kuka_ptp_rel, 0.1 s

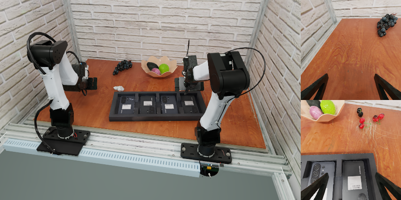R joints 19 76 37 -5 9 6, 348 -213 105, 72 7 -69, 14 -99 5, 92. L joints 4 92 20 43 -9 1, 370 358 61, 85 22 -47, 21 -97 -8, 92. Camera -601 -174 701, 80 13 -59, 16 -99 0

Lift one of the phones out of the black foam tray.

R: PTP_REL {A1 3.14, A2 3.80, A3 5.36, A4 -7.17, A5 -1.15, A6 3.56}
